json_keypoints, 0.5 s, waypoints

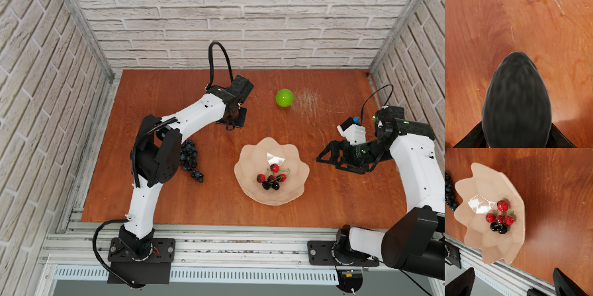R 228 -258 165, 19 52 -83, 0 -85 -53, 79. L 440 29 88, 44 -6 -90, -21 -98 -3, 48. Camera -131 34 862, 50 3 -86, 2 -100 -2
{"right": {"points": [205.0, -320.7, 264.5, 228.0, -216.3, 190.8, 227.6, -300.2, 138.3]}, "left": {"points": [387.3, 36.8, 195.7, 433.0, -4.1, 87.2, 447.3, 62.2, 89.4]}}

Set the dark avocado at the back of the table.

{"right": {"points": [205.1, -320.6, 264.3, 228.0, -216.0, 190.8, 227.7, -300.3, 138.0]}, "left": {"points": [443.3, 24.0, 142.4, 489.3, -22.2, 36.6, 507.8, 39.5, 37.3]}}
